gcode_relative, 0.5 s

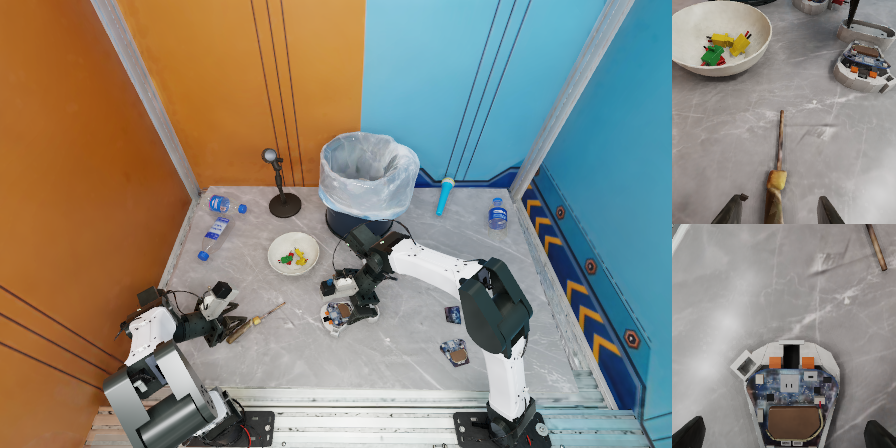R 267 43 71, -22 51 -83, 93 37 -2, 92. L 233 307 99, 51 -65 -57, -77 -64 4, 43. Camera -123 51 882, 63 1 -77, 1 -100 -1

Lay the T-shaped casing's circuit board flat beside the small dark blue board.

T1 G91 G1 X-7.0 Y8.8 Z-26.5 A-1.0 B1.0 C-0.6 S92.6
T2 G91 G1 X0.1 Y0.2 Z-0.1 A-0.1 B-0.1 C0.0 S43.8
